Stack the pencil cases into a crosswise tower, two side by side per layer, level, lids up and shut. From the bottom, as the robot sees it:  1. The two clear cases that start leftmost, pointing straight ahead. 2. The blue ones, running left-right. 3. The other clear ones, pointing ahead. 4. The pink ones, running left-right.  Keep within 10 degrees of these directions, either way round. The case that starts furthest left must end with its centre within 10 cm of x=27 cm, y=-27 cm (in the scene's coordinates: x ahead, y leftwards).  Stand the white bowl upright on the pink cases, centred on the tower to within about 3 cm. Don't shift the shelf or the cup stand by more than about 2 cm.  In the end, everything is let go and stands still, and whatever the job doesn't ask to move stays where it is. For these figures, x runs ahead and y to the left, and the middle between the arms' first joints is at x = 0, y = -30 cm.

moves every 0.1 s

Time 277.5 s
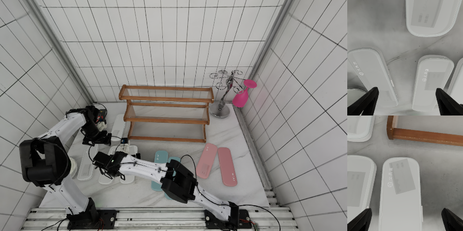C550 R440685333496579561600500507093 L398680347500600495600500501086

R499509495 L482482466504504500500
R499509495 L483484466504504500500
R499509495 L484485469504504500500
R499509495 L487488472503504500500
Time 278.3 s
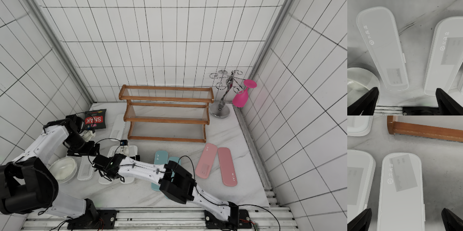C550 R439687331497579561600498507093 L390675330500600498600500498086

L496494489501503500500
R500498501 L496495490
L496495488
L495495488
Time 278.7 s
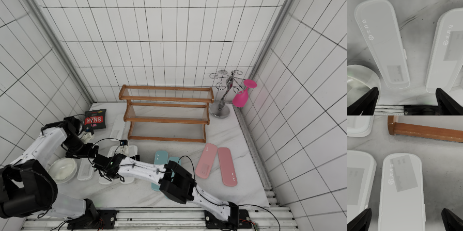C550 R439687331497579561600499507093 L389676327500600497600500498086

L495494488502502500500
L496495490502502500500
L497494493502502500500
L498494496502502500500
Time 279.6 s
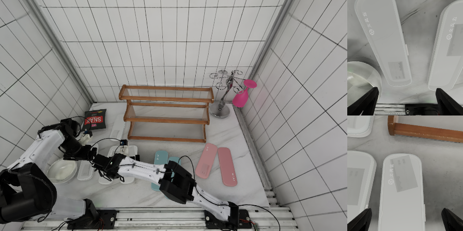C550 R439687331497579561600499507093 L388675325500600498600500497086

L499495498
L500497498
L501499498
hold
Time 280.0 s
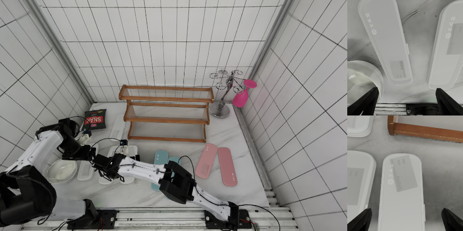C550 R439687331497579561600498507093 L388674325500600499600500496086

hold
hold
R498502493
R497505487
R496511481
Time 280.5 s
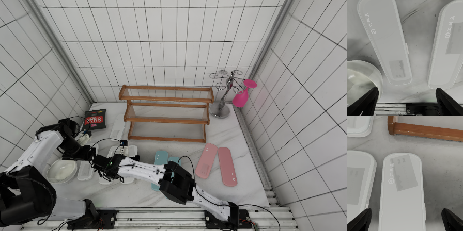C550 R439687330497579561600499507093 L388674324500600499600500496086

R495518476
R498525481
R501529489
R502526497
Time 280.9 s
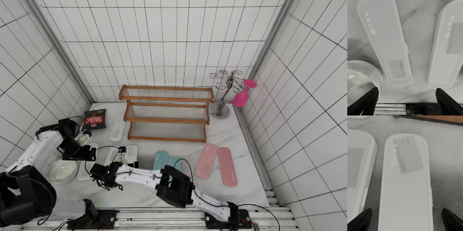C550 R438693324498580561600497508093 L388674324500600499600500496086

R500522500
R499516501
R499514501
R500513500
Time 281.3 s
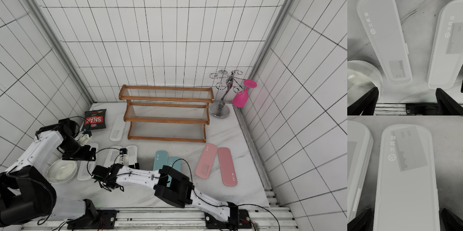C550 R438696325497579561600498507093 L388674324500600499600500496086

R500512500
R501514500
R502517500
R503517499499500499460
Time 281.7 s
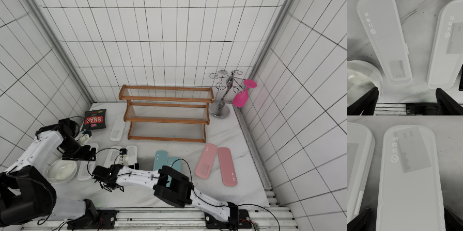C550 R437697325496578562600500507083 L388674324500600499600500496086

R504517498499500499460
R504517496498499498460
R505517496498499498460
R505517497497499498460
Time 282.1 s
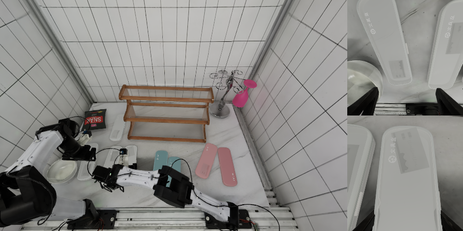C550 R437697325496578563600500507072 L388674324500600499600500496086

R505517497497499498460
R505506496497499498490
R505495495497499498490
R505480495497499498490 L503499501
R503466496498499498490 L507498501
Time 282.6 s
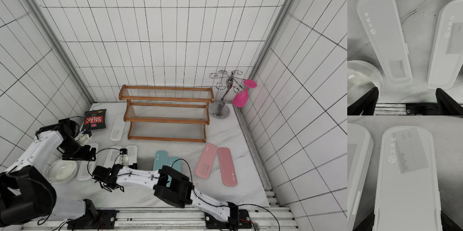C550 R438696325497578562600498507072 L388674324500600499600500496086

R501452497 L510497502
R500460497 L509497501
R512474496 L520499503
R522485496498499498490 L532502504
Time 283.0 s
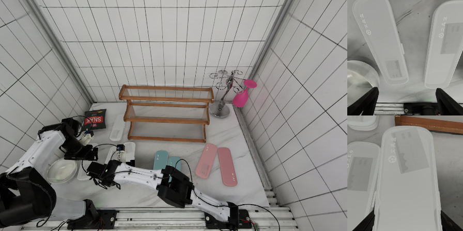C550 R438688325498578562600497507072 L392674325500600499600500495086

R535485497 L542506505500499500505
R537476499499499504490 L543509505500497500505
R529470502500499508490 L533509507501495500500
R526470505501499510490 L525512509502495500500
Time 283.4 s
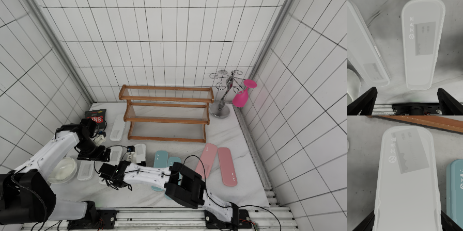C550 R453687324503579561599492506072 L406676325500600497600499492091

R528477504500498509490 L519516509503495500500
R534483502500498507490 L518521509502496501500
R523484502500498507490 L514517509502497501500
R522484503500498507490 L508515511502497500500
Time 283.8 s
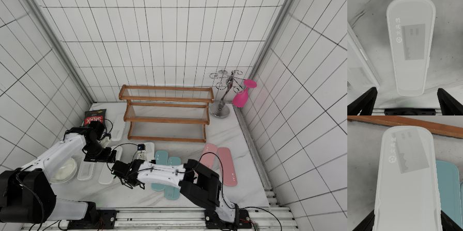C550 R464685325502579561600493506072 L411681325500600498600499494091

R525485502500498508490 L503516510502497500500
R536487501499498506490 L501519508
R526485501500498506490 L501516507
R524485502500497507490 L501511508
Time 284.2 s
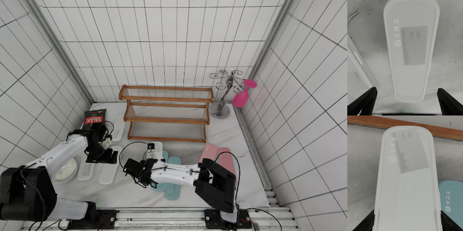C550 R476683325502579561600494505072 L411684325501600498600499495091

R526488501500497507490 L502506508
R537491500499497505490 L502505506
R527490501500498505490 L501505505
R524489501500497506490 L501505505
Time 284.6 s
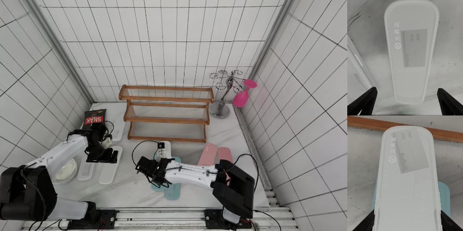C550 R488682326502579561600494505072 L411684326501600499600499495091

R527492500500497506490 L501505504
R537494500500497505490 L501505504
R527492500500497505490 L501505504
R524492501501497505490 L501505504
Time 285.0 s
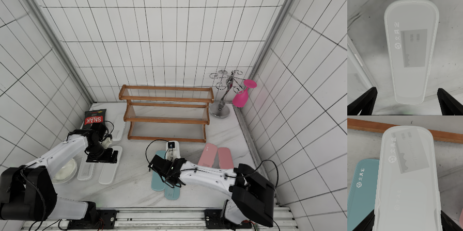C550 R499682326502579561600495504072 L411684326501600499600499495091

R526494500500496505490 L501505504
R537497500500497504490 L501505504
R527495500500497505490 L501505504
R524495500501496505490 L501504503
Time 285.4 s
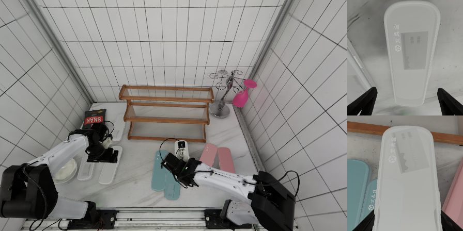C550 R511681326502580561600495503072 L411685327501600499600499496091

R526497500500495505490 L500502502
R536499499500495504490
R525497499501495504490
R522497499501494504490
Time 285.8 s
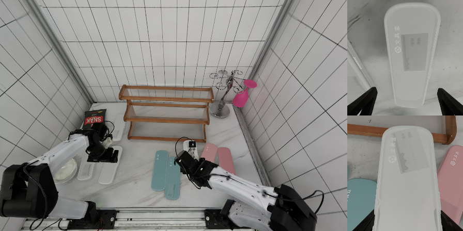C550 R523681326502580560600496503072 L411686327501600499600499496091

R525500500501494504490
R534501500500495504490
R523499500501495504490
R517499500501493504490
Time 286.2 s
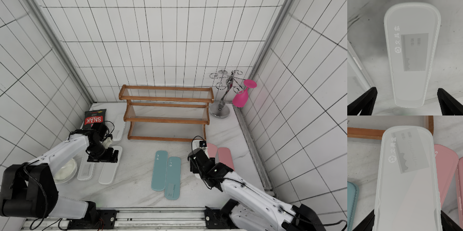C550 R535681327502580560600497501072 L411686327501600499600499496091

R515502499500492503490
R518503498501493503490
R514501499502493504490
R508501499502492504490
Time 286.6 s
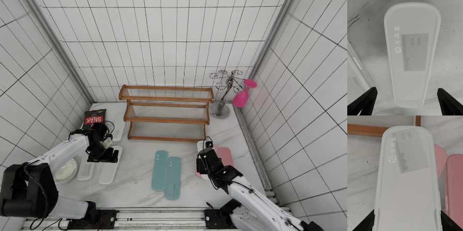C550 R543682327502581559600497501072 L411686327501600499600499496091

R501500500502493504490
R498500501502493503490
R498500501502493504490
R501501501503495504490
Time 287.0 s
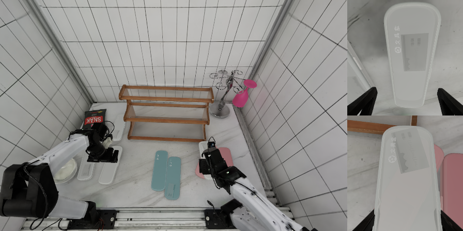C550 R546683326501582558600496503072 L411686327501600499600499496091

R501500501503495504490
R500499502504495504490
R500499503504495504490
R497499503504495504490
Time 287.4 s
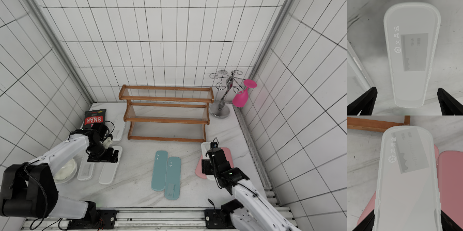C550 R549684326502582557600496503072 L411686327501600499600499496091

R494498503504495504490
R492496504505495505490
R492496504505495505490
R492496504505496505490
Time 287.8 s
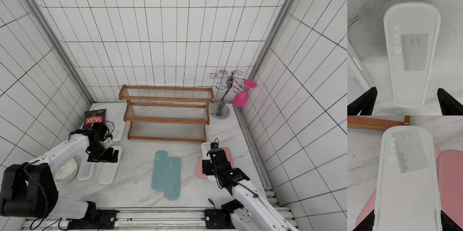C550 R549684326501582557600496504072 L411686327501600499600499496091

R492496504505496504490
R492496504505496504490
R492496504505496504490
R492496504505496504490
R492496504505496504490
R493496504505497504490
R493496504504497504490
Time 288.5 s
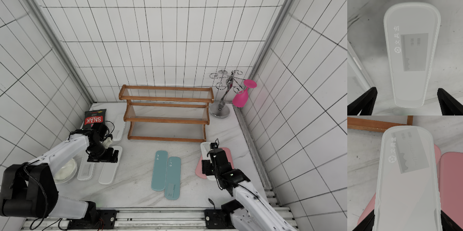C550 R549684326498581559600498506072 L411686327501600499600499496091

R495497503503498503490
R496498502502498502490
R497499502
R497499502
R497499502
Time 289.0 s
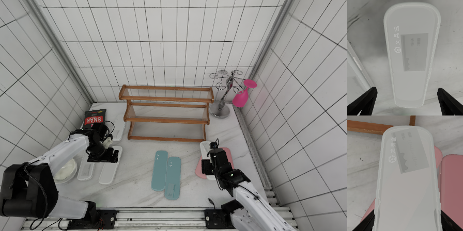C550 R548684327497580560600499507072 L411686327501600499600499496091

R498499501
R498499501
R498500501
R498500501
R498499501
R498499501
R498499501
R498499501
R498499501 L502502500
R498499501 L503505501500502500500
L504512502
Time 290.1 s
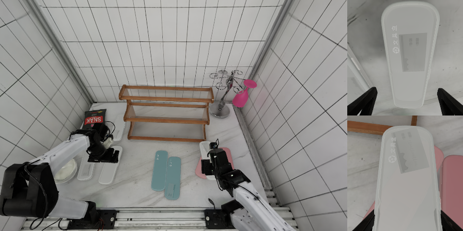C550 R547684327496580560600499508072 L412687327501600498600499495091

L504518503500503500500
L503522504
L502523505
L501520506503501500500
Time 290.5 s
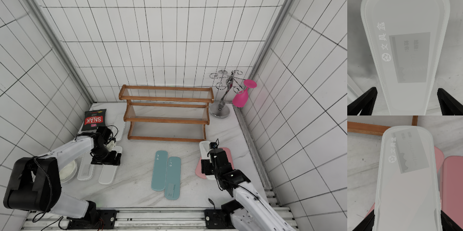C550 R547683327496580560600500508072 L413694326500600496600499494091

L501517506503501500500
L500512507503501500500
L500510507503501500500
L500508505
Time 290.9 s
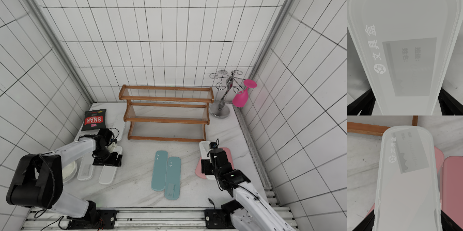C550 R547683327495579561600500508072 L413697327500600497600500494091

L500509504
L500509503
L500509503
L500509503502500500460
L500509503502500500460
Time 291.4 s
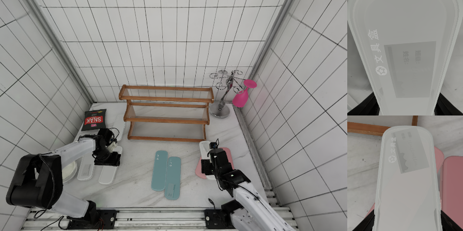C550 R547683327496580560600500508072 L413697328500600499600500494072

L500509501500501500460
L500509500500501500460
L500509500500501500460
L500509500
L500498500
L500487500
L500468500
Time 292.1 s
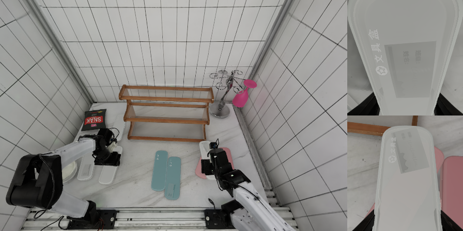C550 R547683327496579561600500508072 L413697327500600498600500494072

L500449501
L507450503502500500490
L514461500
L527480494498498500490
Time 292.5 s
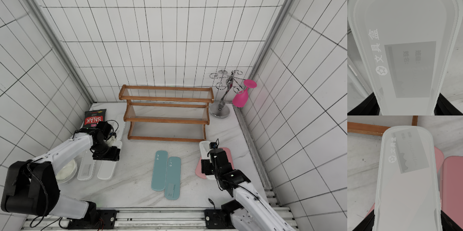C550 R547683327496579561600500508072 L416686329500600501600500492072

L535488495497495500490
L535489500499494500490
L533495504500492500490
L528500504500492500490
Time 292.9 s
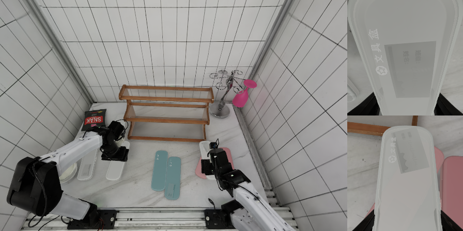C550 R547683327496579561600500508072 L428685328500600498600500494072

L524502504500492500490
L521501506501493499490
L517499509503494499490
L512500510504496499490
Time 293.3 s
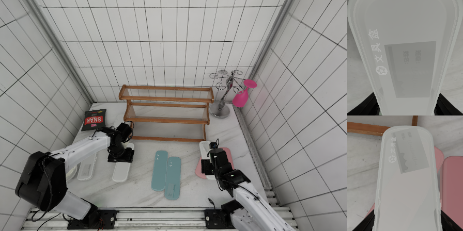C550 R547683327496579561600500508072 L434687327499600496600501498072

L507502509504497499490
L504503509503498498490
L503505506502498499490
L501508503
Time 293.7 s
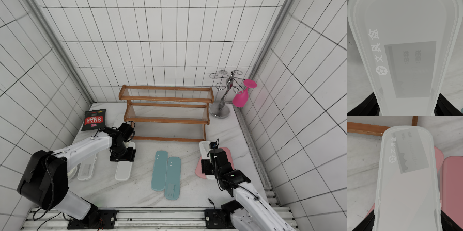C550 R547683327496579561600500508072 L435689329500600498600500500072

L500509502
L501507502
L501504503
L501501503
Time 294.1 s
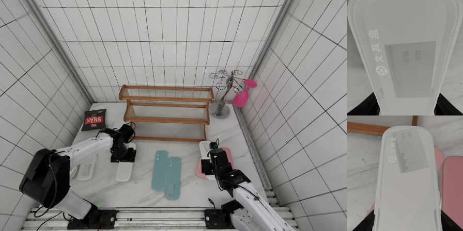C550 R547683327496579561600500508072 L435691329500600498600500500072

hold
hold
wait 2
L500505500
L500511500
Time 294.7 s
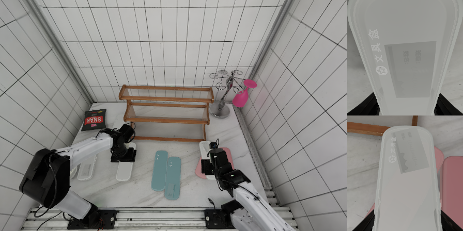C550 R547683327496579561600500508072 L435691329500600499600500501072

L500516500
L501518501
L501514503
L502511504
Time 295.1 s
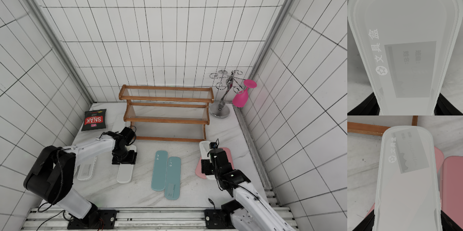C550 R547683327496579561600500508072 L435697329499600497600501501072

L502508504
L501507503
L500506501500500499516
L500505500500500499516
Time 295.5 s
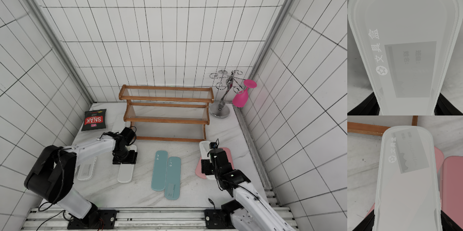C550 R547683327496579561600500508072 L435697330500600499600500501079

L500505499500500500515
L500500500
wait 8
L500492500
L500483500
L500471500
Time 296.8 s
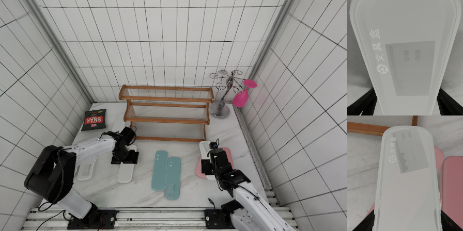C550 R547683327496579561600500508072 L435696330500600498600500501087

L501460501
L493462501
L485468501
L472477500500499500500
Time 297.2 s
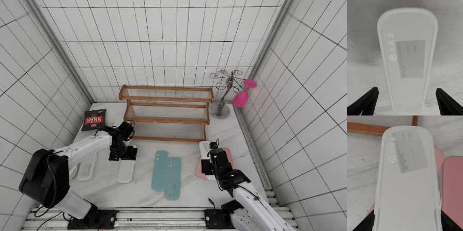C550 R547683327496579561600500508072 L434688331500600498600500502087

L461481503500498500500
L462482505
L463481508502501499505
L462481509503502499505
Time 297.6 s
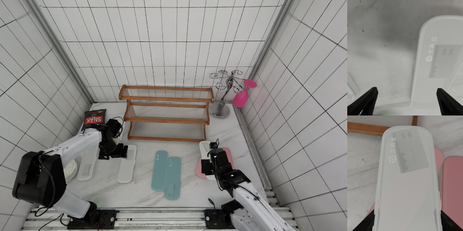C550 R547683327496579561600500508072 L421685332500600496600500508090

L459481510503502499500
L469484507503503499500
L469485507503504499500
L466486507502504500500
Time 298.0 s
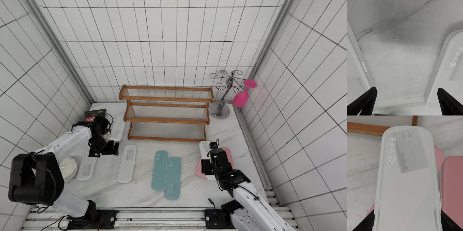C550 R547683327496579561600500508072 L409683335500600497599500511091

L458486509502502500500
L467488507
L468492506500503500500
L466494506500503500500
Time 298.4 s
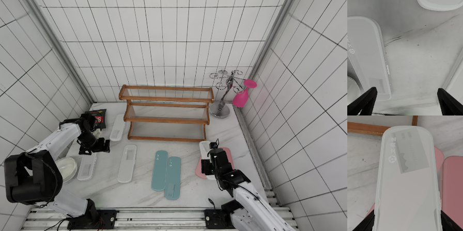C550 R547683327496579561600500508072 L398680337501600499599499513091

L459494508
L466494507501502500500
L471497506501503500500
L475500505500503500500
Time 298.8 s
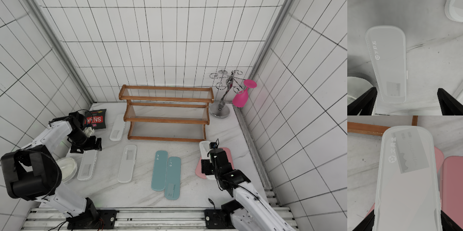C550 R547683327496579561600500508072 L387680339501600499599499515091

L475501505
L476501505
L481499505
L488501505502503500500
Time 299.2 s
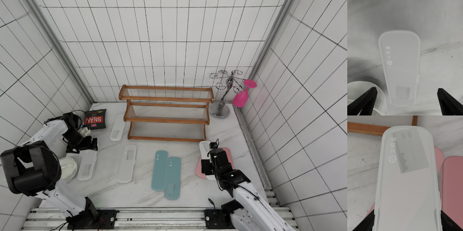C550 R547683327496579561600500508072 L381682340501600497599499516091

L493503504502502500500
L495505504502502501500
L496507503
L496509502
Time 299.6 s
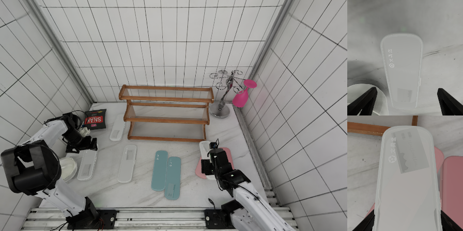C550 R547683327496579561600500508072 L380683341501600498599499515091

L497511501
L497509501
L497506501
L497503501
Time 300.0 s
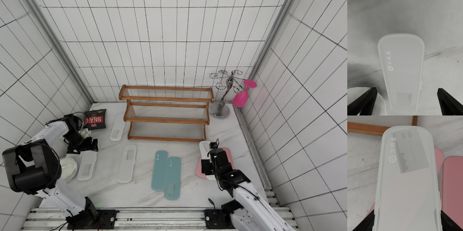C550 R547683327496579561600500508072 L380686341501600498599499515091

L497502501
L497502500
L498501500
hold
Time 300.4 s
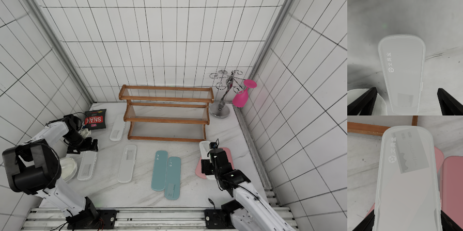C550 R547683327496579561600500508072 L379686341501600499599499514091

hold
hold
L498502499
L497505498
L497512498
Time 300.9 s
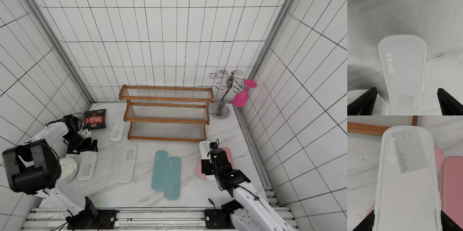C550 R547683327496579561600500508072 L379687340501600499599499514091

L497518498
L498522500
L498524502
L498520504
